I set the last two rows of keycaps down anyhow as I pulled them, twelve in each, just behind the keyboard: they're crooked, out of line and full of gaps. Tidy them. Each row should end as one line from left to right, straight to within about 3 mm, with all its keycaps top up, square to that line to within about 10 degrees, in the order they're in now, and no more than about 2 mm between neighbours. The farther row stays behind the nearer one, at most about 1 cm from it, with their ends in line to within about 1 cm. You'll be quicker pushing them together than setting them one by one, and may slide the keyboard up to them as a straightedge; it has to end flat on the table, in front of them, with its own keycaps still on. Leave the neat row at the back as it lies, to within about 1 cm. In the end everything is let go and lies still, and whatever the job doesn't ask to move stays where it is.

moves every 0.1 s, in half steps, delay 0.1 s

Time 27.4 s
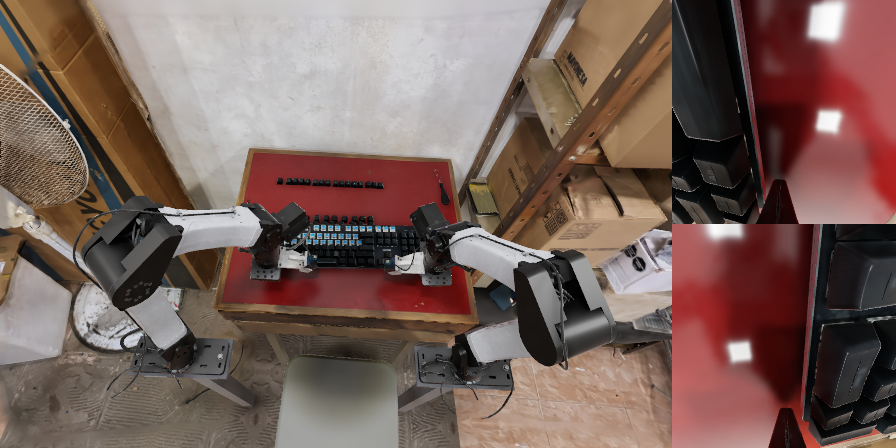C558 R561710345514597519501481598000 L459710346488598514499514401000

L506494500
L504498501
L500500500
hold
hold
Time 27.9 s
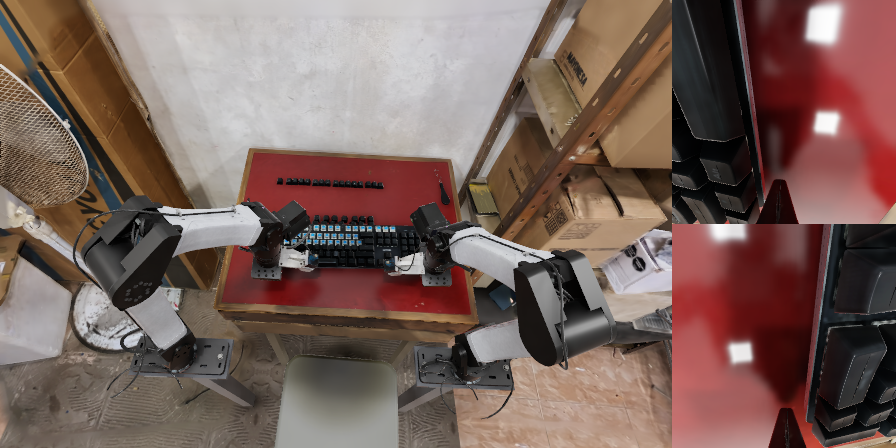C558 R561710345513598518500482598000 L460710345489599513499513401000

R500490489499502496500 L499490485499498503500
R500480477495504491500 L500482470495494504500
R497446480492504496500 L500444475493496498500
R495418487491504503500 L500410483494496489500
R487426517489502510500 L498412518496498482500
R474454535483500517500 L487436543493500481500
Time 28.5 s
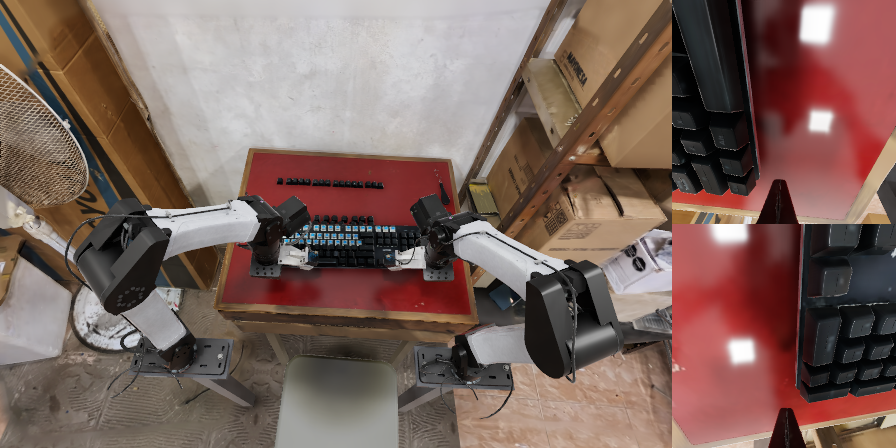C558 R559700346512598518501482598000 L461702344491599510501510401000

R469486545477498519500 L477468557488502485500
R474506524479496512500 L484490533488506491500
R470508530483496512520 L494500536490510489520
R463508540484496514520 L496502544491512486520
R456510562485496518515 L493500566492510484514
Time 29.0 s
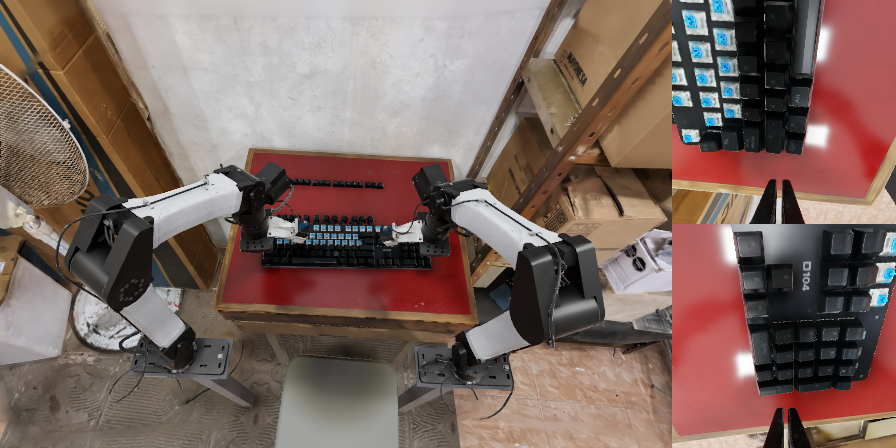C558 R554694355502599511502489599011 L457695355500600506505506400013

R465512550486498515500 L496500556495508487500
R465512546486496515500 L498500554495510485500
R462510549484496516500 L498500556494510483500
R457512564483496519500 L495500570493508481500
R465514546486498515500 L497500552495508485500
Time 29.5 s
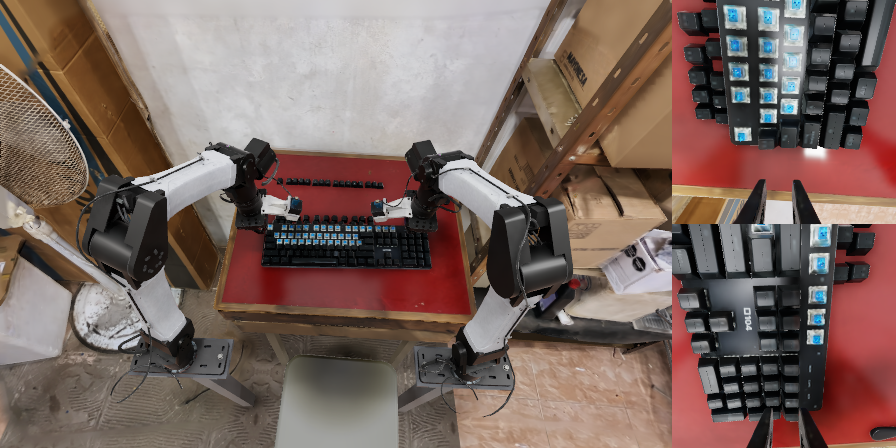C558 R547694370492600506502494600019 L455695369509600503505503400020

R465520540484498516500 L499506547492510484500
R463522540483496517500 L500508549492510482500
R457526558481496519500 L496512563491508480500
R467528539484498514500 L497512546493506486500
R473546514485498512500 L503528522494506489500
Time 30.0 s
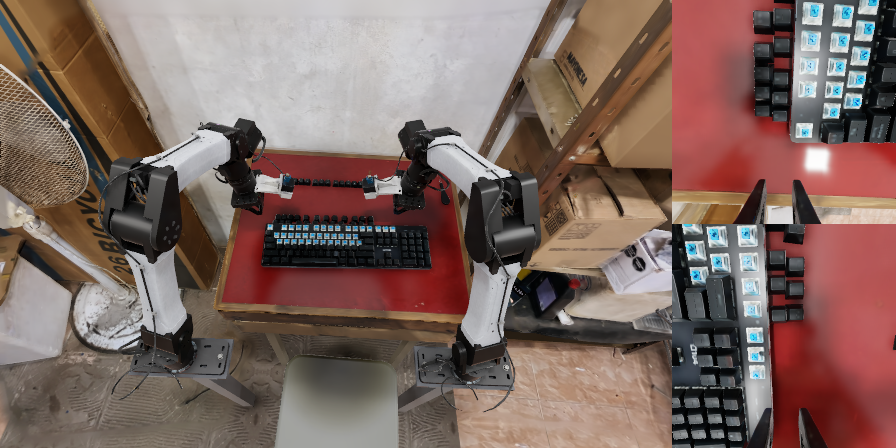C558 R540694384482598503501498600019 L452696383518598500504500400020

R481556494486498507500 L511540502495508491500
R482564498487498507500 L512548504495506491500
R482568502489498506500 L509550507495504493500
R482560504491498505500 L506546506497502492500
R485552499493498505500 L507538502498502494500
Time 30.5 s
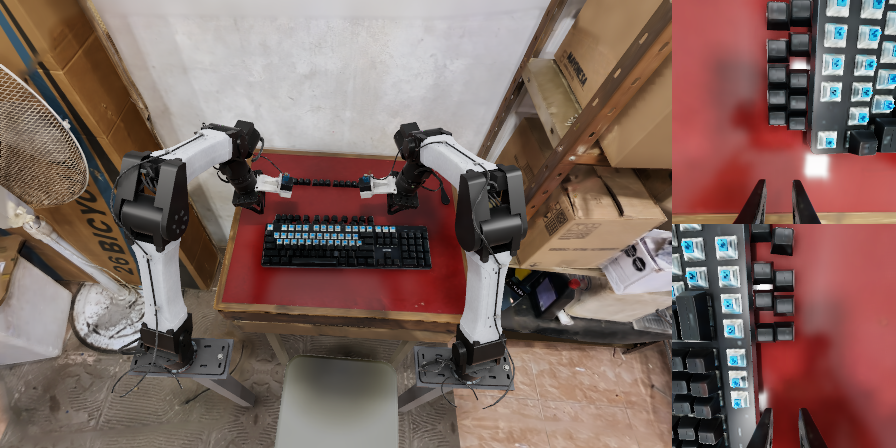C558 R537701386478598498501502600019 L452702386522598497502496400020

R488546496495498504500 L508532497
R489546493 L508532497
R492550488492498503500 L507534495
R493552486492500501500 L507534495
R491552486492500501500 L506534494
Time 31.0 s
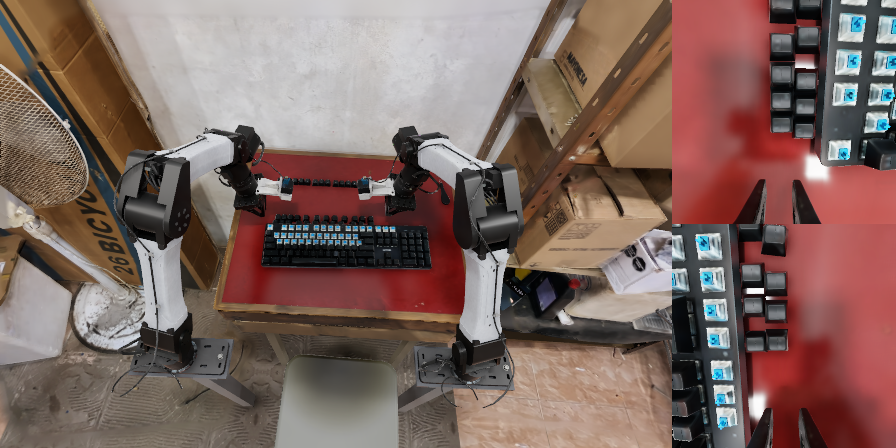C558 R537704388477597499500501600019 L452706386522597497502497400020

R492548484492500501500 L508528493
R493542486492500501500 L508522493
R495538485492500501500 L507518495
R495536485492500501500 L506516494
R495536485489500500500 L507516491
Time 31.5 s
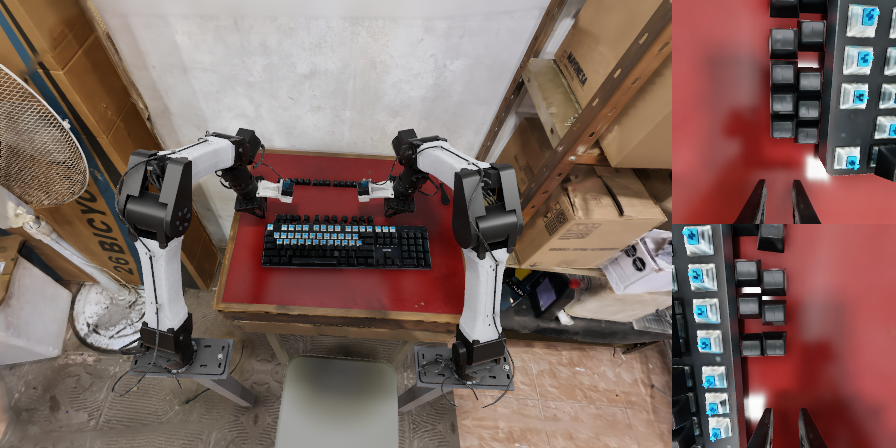C558 R536706388477597499500501600019 L452708387523597497502497400020

R494534483489500500500 L507516491
R495530485491500499500 L506514494
R497516491 L505508496
R497504497 L504502499
R496500499
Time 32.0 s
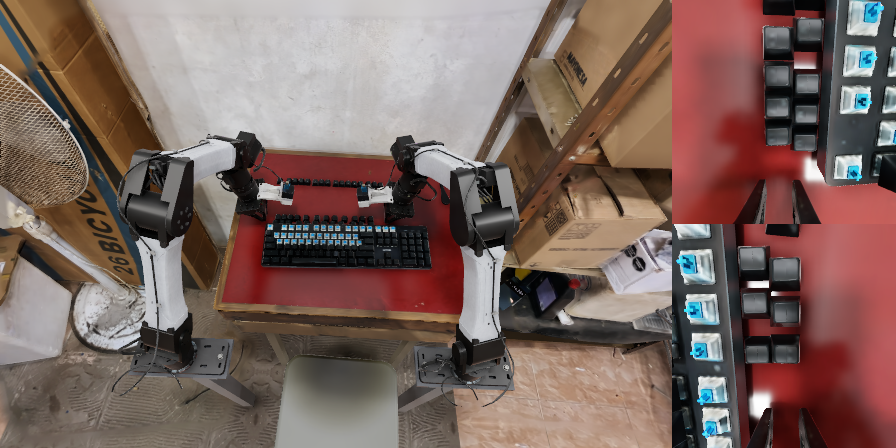C558 R537711386477597495501505600019 L453710386524597496501496400020

R496498499
hold
hold
hold
hold
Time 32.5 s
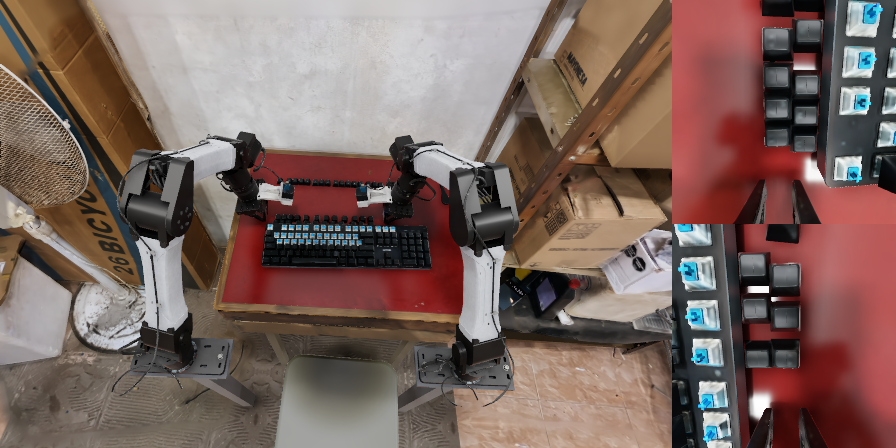C558 R536711386477597495501505600019 L453710386524597496501496400020

hold
R493500498 L503498497
R485500495 L509500495501500502500
R477500493 L511500494
R474500492 L514498493499500504500
R475500494 L518498496
R475500496501500497500 L518496498502498506500
R476500498 L521496499504496505500
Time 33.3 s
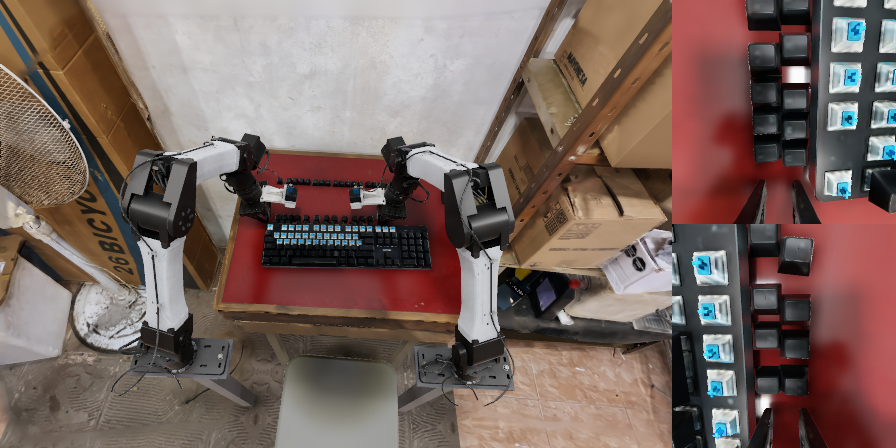C558 R531711384477597495500505600019 L455711384524597495499495400020

R475500502504502499500 L522496503504496505500
R477500506506502498500 L523496505506496504500
R477500508508502497500 L523496507506494504500
R477500508508502497500 L524496509508494504500
R478500510508502497500 L526496508508494504500
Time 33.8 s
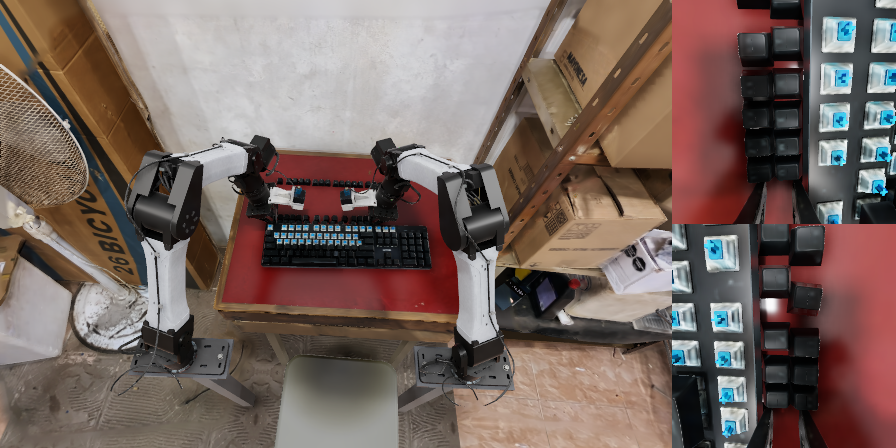C558 R525711383477597495499505600019 L460711383523597496499496400020

R488500508508502497500 L517496507506496504500
R490500508507502495500 L515496507506496504500
R490500508507502495500 L513496506505494502500
R490500508507502495500 L515496507505494502500
R487500507507502495500 L517496505505496502500
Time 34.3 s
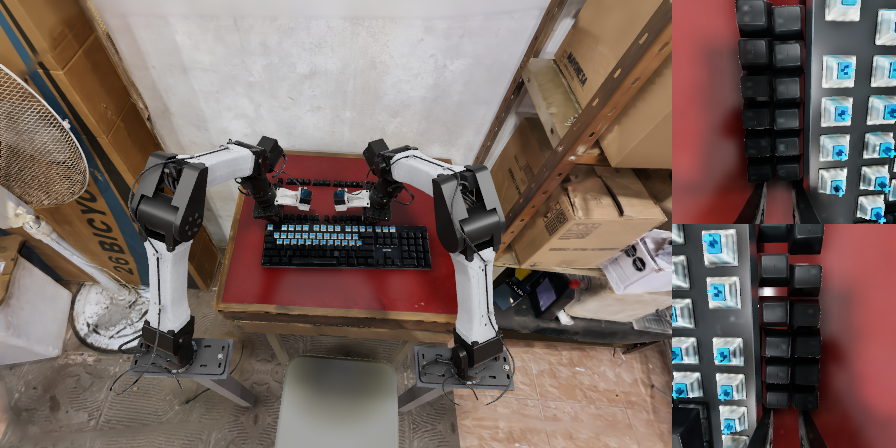C558 R521711383477597498499502600019 L464711383523597498499498400020

R489500504505502496500 L518496502505496502500
R489500504505502496500 L517496500503496503500
R492500503 L513496502503496503500
R497500503 L507496502
L509496501
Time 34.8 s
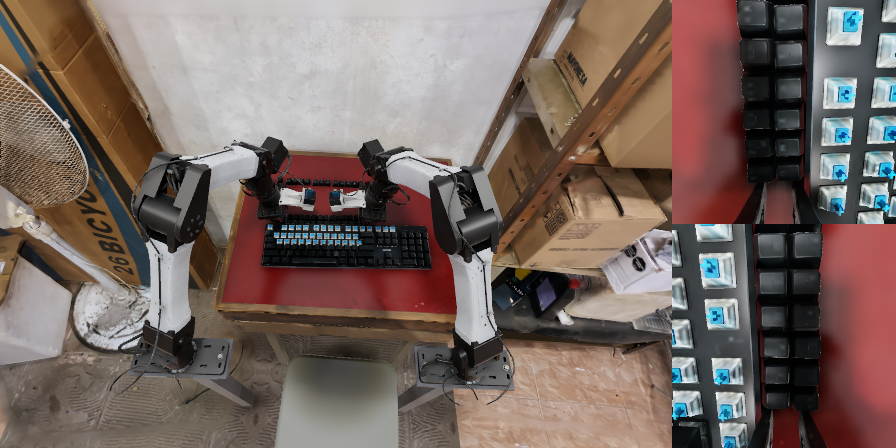C558 R519711384478598500501501600019 L466711383522597499500499400020

L509496501
L509496501
L509496501
L509496501
L506494500
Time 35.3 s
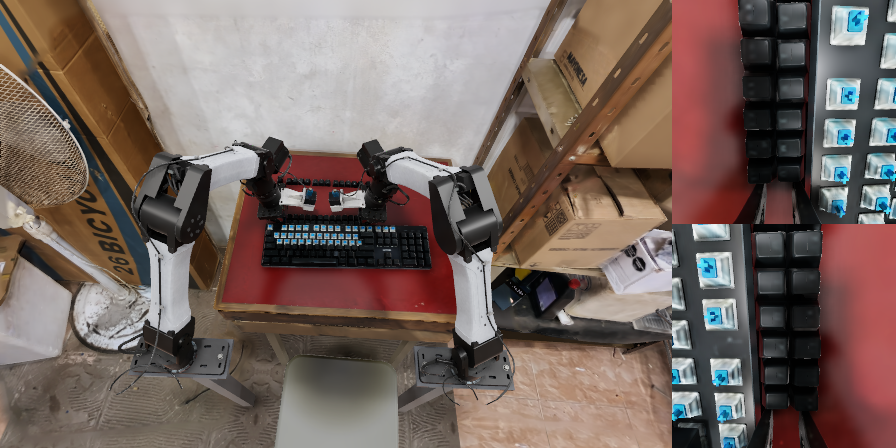C558 R520711384479598500501500600019 L466711383521598500501500400020

L506494500
L506494500
L506494500
R506500500499500503500 L498494501
R516498498497500503500 L490494501499500496500
R523498500495500504500 L481494500496500495500
R532498500493500505500 L473494501494500496500
R534488501492498507500 L465484502494500494500
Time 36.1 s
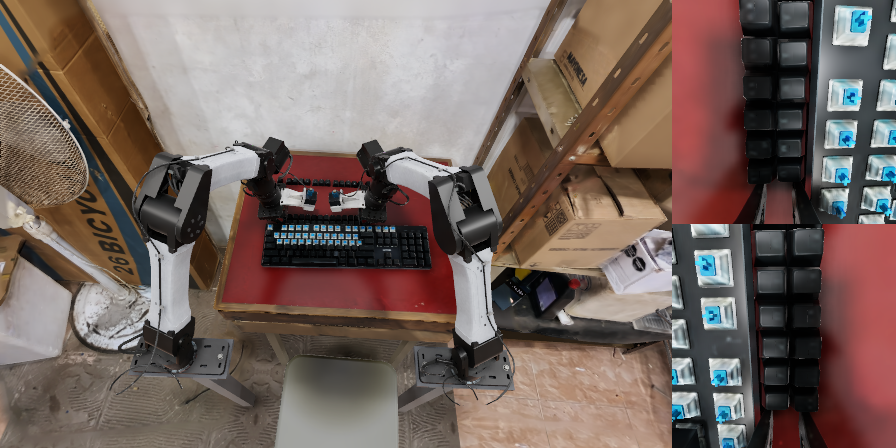C558 R520711384479598500500500600019 L466711383521598500501500400020

R542478498491500505500 L458476500492500494500
R545448497492500503500 L448446501495500498500
R546418499 L444418503
R544390504 L444394505
R546372503 L446382504
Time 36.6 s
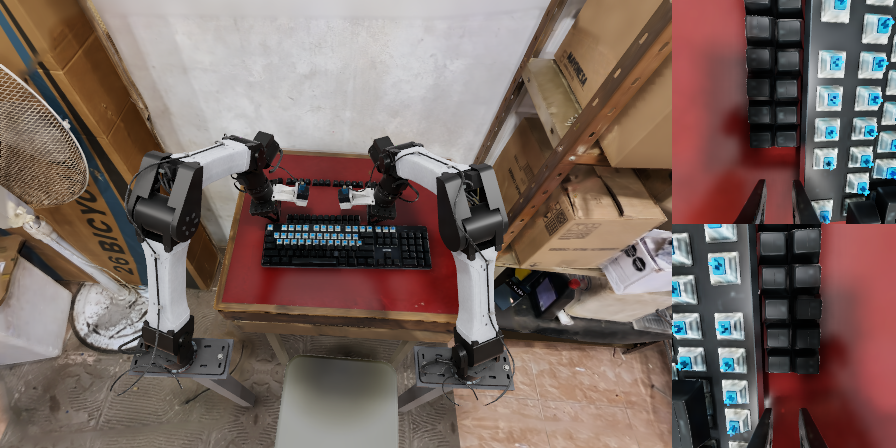C558 R525708384477597495501505600019 L462706384524597497501496400020

R540382501 L449402499
R538402493 L452426491
R529436486 L459460487493502505500
R523458486 L466478488493502505500
R518468490 L472486493
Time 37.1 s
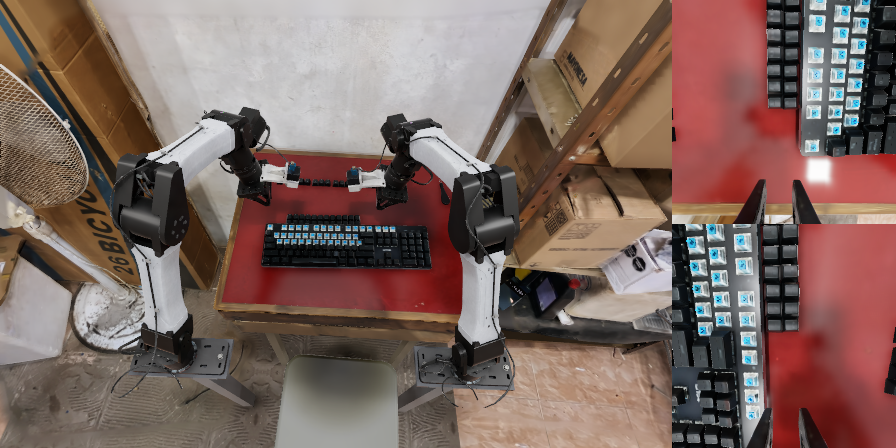C558 R530694385477597496500504600019 L458691385524597498501498400020

R516468497 L474486498
R515466501 L473488503
R513468502 L476490504
R511470502 L478490503
R507476502 L485494501
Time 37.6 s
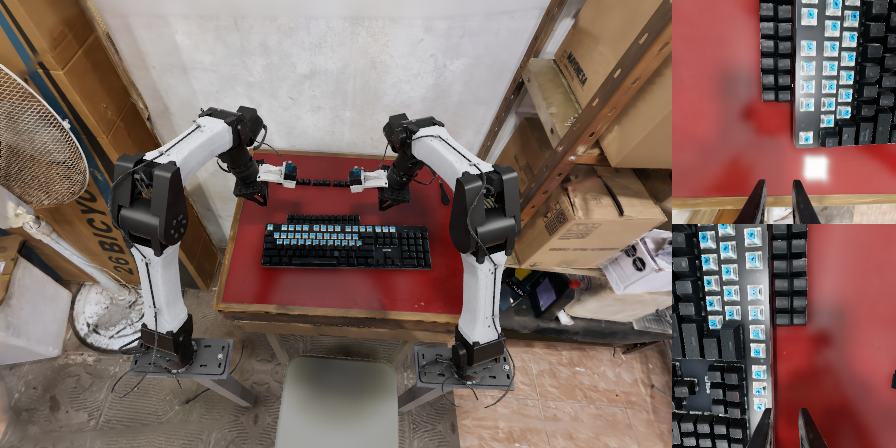C558 R531692384477597495500505600019 L456690384524597496500496400020

R503488501 L492494501
L496494501
R500504500 L497496503
R500506500 L497496503
R500504500
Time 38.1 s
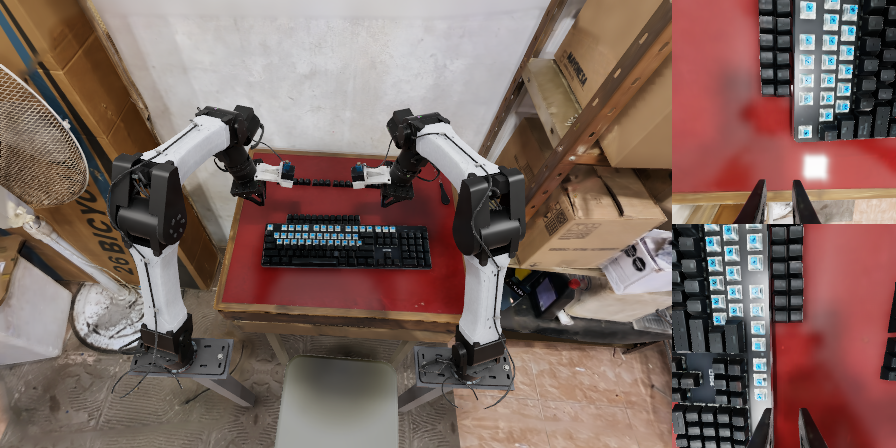C558 R532689384476597496500504600019 L455689384524597496500496400020

R501504502
R501506502
R501504502
R500504500
R501504502
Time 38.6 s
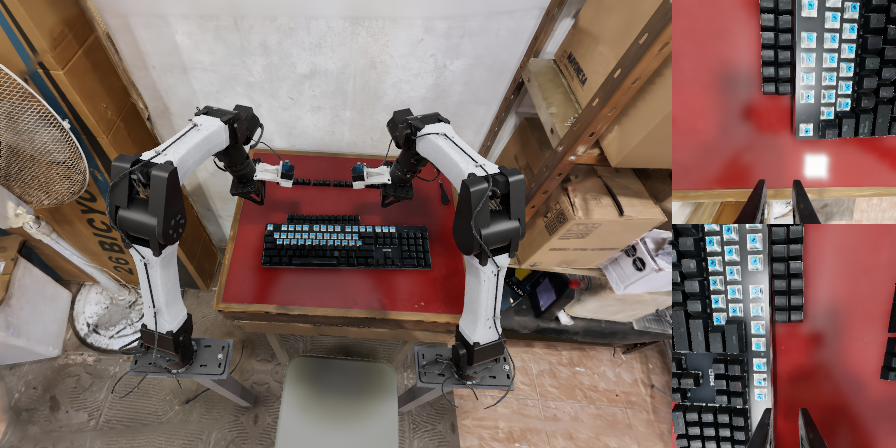C558 R532689384476597496500504600019 L454689384523597496500496400020

R500504500
R500504500
R500504500
R500504500
R500504500
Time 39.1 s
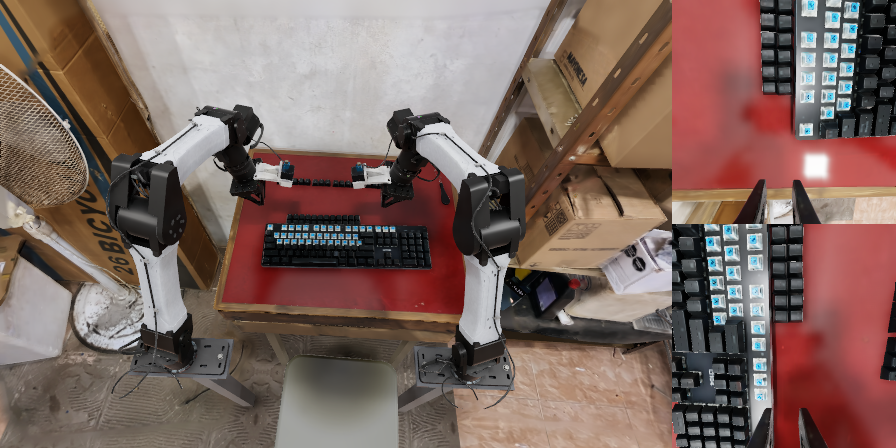C558 R532689384476597496500504600019 L454689384523597496500496400020

R500504500
hold
hold
hold
hold
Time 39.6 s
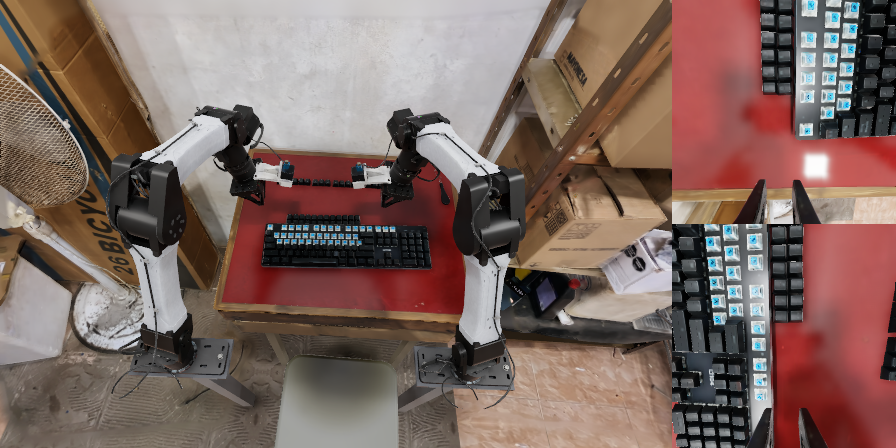C558 R532689384476597496500504600019 L454689384523597496500496400020

done
